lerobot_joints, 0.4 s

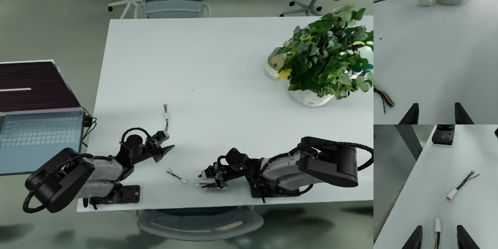R joints 68 82 6 43 -28 -16, 35 -32 42, -16 87 -47, 98 18 -1, 41. L joints -38 76 2 50 19 10, 200 104 71, 48 -80 -37, -86 -51 -3, 42. Camera -127 43 858, 46 -2 -89, -4 -100 0
{"right_j1.pos": 68.1, "right_j2.pos": 81.7, "right_j3.pos": 6.2, "right_j4.pos": 43.4, "right_j5.pos": -28.2, "right_j6.pos": -16.3, "right_grip.pos": 44, "left_j1.pos": -37.6, "left_j2.pos": 75.5, "left_j3.pos": 2.3, "left_j4.pos": 50.1, "left_j5.pos": 19.5, "left_j6.pos": 10.0, "left_grip.pos": 45}

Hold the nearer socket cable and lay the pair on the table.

{"right_j1.pos": 68.1, "right_j2.pos": 81.7, "right_j3.pos": 6.2, "right_j4.pos": 43.4, "right_j5.pos": -28.2, "right_j6.pos": -16.3, "right_grip.pos": 45, "left_j1.pos": -34.8, "left_j2.pos": 70.6, "left_j3.pos": 3.0, "left_j4.pos": 35.9, "left_j5.pos": 44.9, "left_j6.pos": 27.4, "left_grip.pos": 45}
